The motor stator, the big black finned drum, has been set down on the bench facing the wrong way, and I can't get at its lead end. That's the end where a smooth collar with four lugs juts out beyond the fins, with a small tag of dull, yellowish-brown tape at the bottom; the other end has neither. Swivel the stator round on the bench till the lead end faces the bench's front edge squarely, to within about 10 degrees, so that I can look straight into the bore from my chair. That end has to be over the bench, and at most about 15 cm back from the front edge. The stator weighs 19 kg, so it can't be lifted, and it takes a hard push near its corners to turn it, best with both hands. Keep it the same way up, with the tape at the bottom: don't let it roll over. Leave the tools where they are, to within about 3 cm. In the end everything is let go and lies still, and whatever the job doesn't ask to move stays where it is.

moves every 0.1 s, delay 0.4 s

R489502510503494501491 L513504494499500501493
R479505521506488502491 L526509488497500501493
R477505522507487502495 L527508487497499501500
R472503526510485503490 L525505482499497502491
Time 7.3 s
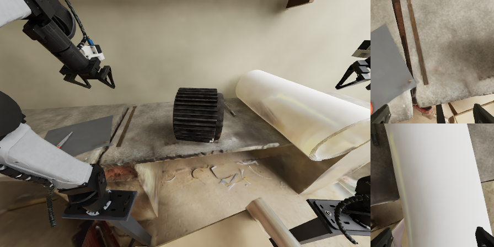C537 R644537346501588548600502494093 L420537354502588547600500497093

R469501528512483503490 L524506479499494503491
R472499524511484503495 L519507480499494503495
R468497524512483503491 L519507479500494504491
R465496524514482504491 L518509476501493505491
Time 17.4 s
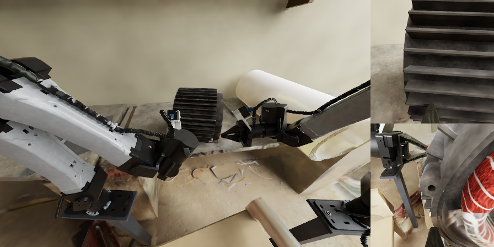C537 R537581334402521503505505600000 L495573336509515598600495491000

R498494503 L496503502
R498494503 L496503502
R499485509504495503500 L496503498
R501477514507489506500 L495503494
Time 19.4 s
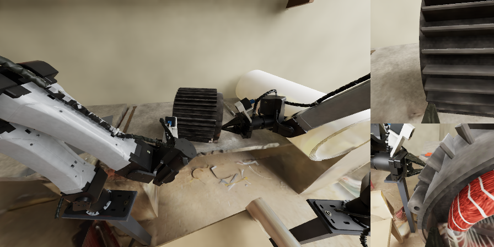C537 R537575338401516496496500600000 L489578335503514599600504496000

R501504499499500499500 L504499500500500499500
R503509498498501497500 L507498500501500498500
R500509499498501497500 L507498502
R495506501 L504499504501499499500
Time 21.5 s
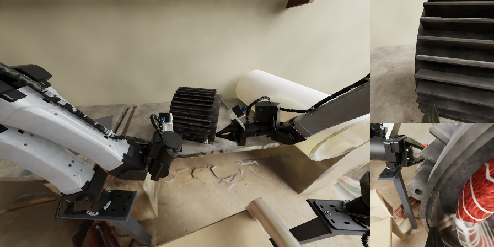C537 R531581334403523502503504600000 L490576336510513599600498490000

R502491499502499502500 L497500501
R502490500502499502500 L497500501
R501491500502499502500 L498501501
R500492500 L498503500
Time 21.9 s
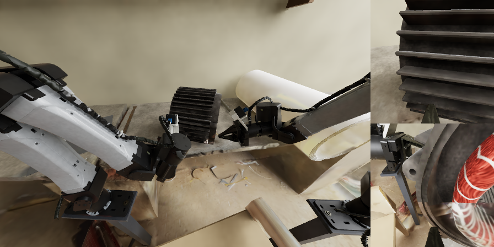C537 R535583335403524500502508600000 L492577338508513599600499492000

R500495501 L499505500
R500497502 L499504500
R500497502
R500498502
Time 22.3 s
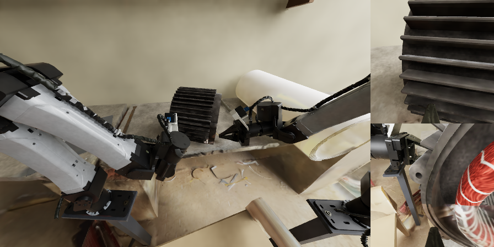C537 R535582334403523498500507600000 L491576338508513599600498492000

R500498502
R500499502
hold
hold
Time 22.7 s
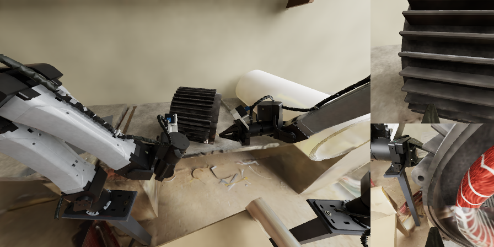C537 R535581334403523498500506600000 L491577338509514599600499491000

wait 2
R500489501503499501500 L488498501502502501500
R501480502505498502500 L476497501503504501500
R501480502504498502500 L479495501503504501500
R500487501503499501500 L494490501503503498500
R499498499 L507489500502503497500
R499504499 L506494500
R499504499 L505496500
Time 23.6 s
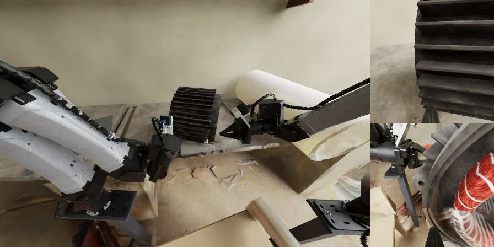C537 R535578334402521499499503600000 L485579338509514599599502490000

R499503499 L504496500
R499502499 L503497500
L503498500
L502498500
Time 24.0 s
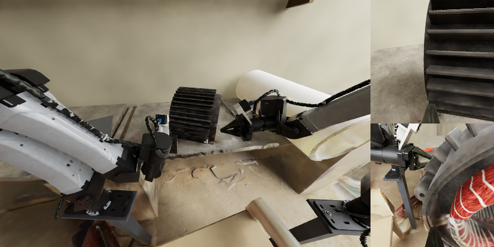C537 R536575335402520499499501600000 L484577338512512599599501488000

hold
hold
hold
hold
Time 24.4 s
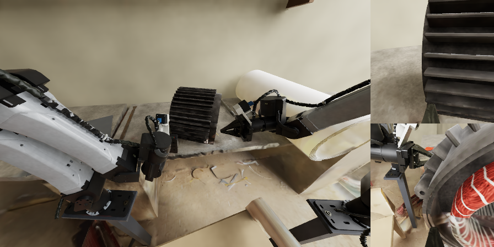C537 R536576335402521498499502600000 L485576338512512599599500487000

hold
hold
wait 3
R495503501499501500500 L504501500501500501500
R489507502499502499500 L508501500502501501500
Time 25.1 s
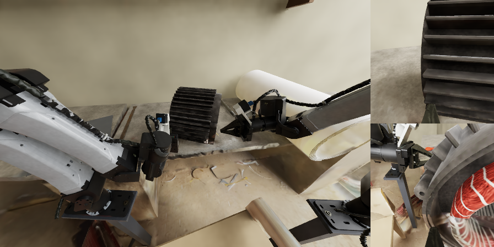C537 R536576335402521498499502600000 L485576338513511599599500487000

R486507503 L508500502
R484507504 L505497505503500499500
R488504505 L503495506503500498500
R490502505 L503496507502500498500
R491504500 L500496507
R490506495497500499500 L498496507501498498500
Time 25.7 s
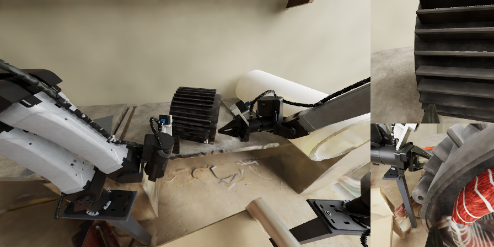C537 R533577335402522498499501600000 L487577339513511599599503487000

R488508490497498499500 L496495510501496497500
R486509486497496499500 L494495513501495497500
R484511481496494499500 L492494516501494497500
R483512476496493498500 L491494518501493497500
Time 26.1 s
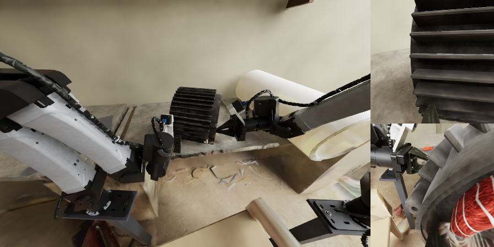C537 R530577336402522499499501600000 L487577339513510599599503487000

R454512480496509498500 L478492534499502497500
R425511485496525498500 L466490550497510497500
R433508484497521500500 L468490549497509497500
R500500500500500500500 L500500500500500500500
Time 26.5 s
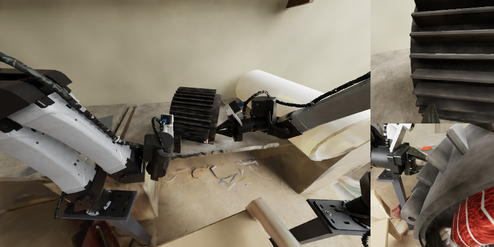C537 R528577336403522501501500600000 L487577339513510599599504487000

R500500500500500500500 L500500500500500500500
R499500498 L492498506
R499500498 L498493496501502496500
R499500498 L498500497
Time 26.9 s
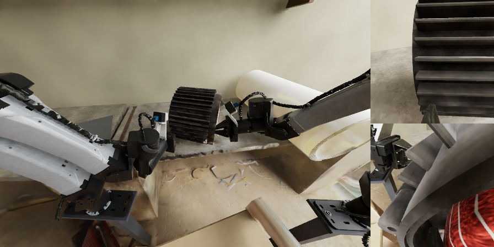C537 R525578338404525508509500600000 L487576337528512595596500472000

R499501498 L497504498
L497505498
R506500495500498501500 L492504497501497501500
R514499492499497502500 L488503496503493500500
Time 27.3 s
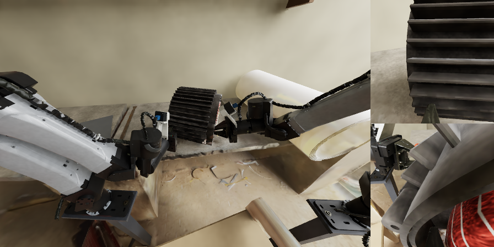C537 R524578337404525508509500600000 L487575339526512596597499474000

R521499488499497502500 L489501497503492500500
R526497486499497503500 L490500500503493499500
R518492488500497503500 L491497501502495499500
R509490492501497503500 L493498501501496499500
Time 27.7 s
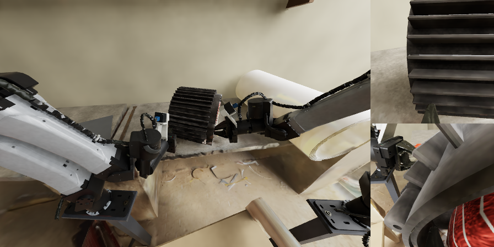C537 R525578336403525507507501600000 L486576338526512596597500474000

R504493495501498503500 L494499501501497500500
R504496496 L495499501
R504496497 L496499500
R504497498 L497500500
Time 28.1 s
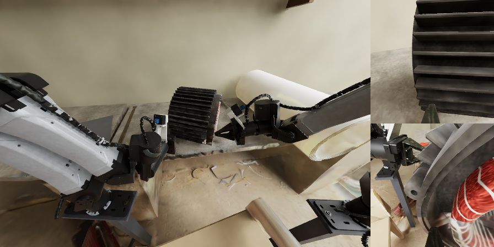C537 R530579334403525504505503600000 L485577338522510597597501478000

R504498498
R502497499
R501498499
hold
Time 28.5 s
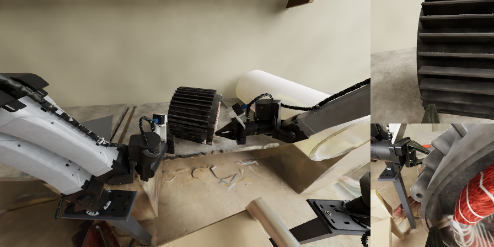C537 R531578333403523503504503600000 L484576338520510598598501480000

hold
hold
hold
R499501501499501499500 L503500503500499500500
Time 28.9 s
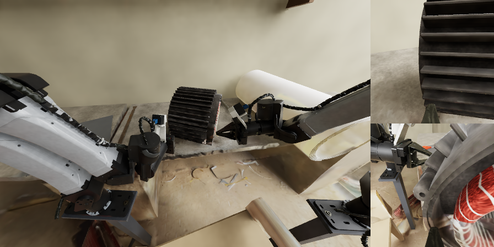C537 R531578333403522503504502600000 L483576338519509598598501480000

R498501503499502499500 L505500507
R493501504 L505500509
R489501506 L507498510
R488501507 L508495510
R487501507 L509495509501501497500
R487507502498501498500 L508495508501500497500
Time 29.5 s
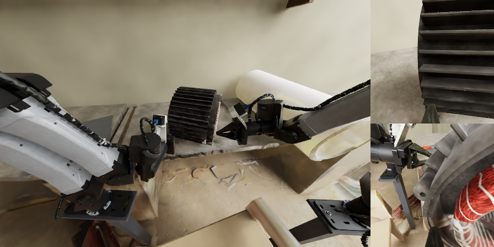C537 R531578333403522503504502600000 L483577338519510598598502481000

R487511499497500497500 L506495508
R484513494497498496500 L504493510501498497500
R482513491497497496500 L503493511501498497500
R479514488497496496500 L503493512500497498500
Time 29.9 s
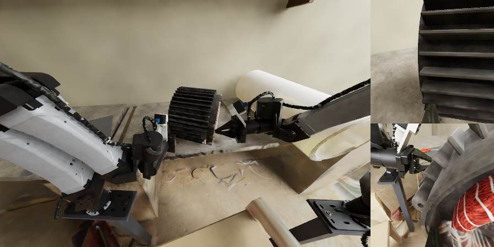C537 R530575334402521504504501600000 L484578340518510598598502482000

R475516484497495496500 L501493514500496498500
R446517492498511496500 L490492530497504499500
R417517499498527495500 L478491545493512500500
R500500500500500500500 L500500500500500500500
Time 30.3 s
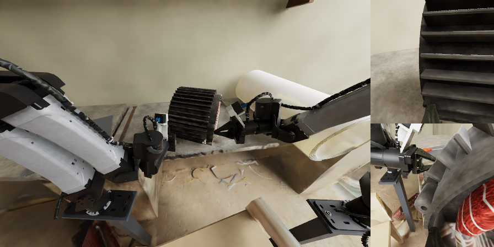C537 R529576333402521503503501600000 L483577341517509598599502483000

R500500500500500500500 L500500500500500500500
R495500498 L502504508499497502500
R502504502 L496493514500495498500
R502504503 L506492503501500497500
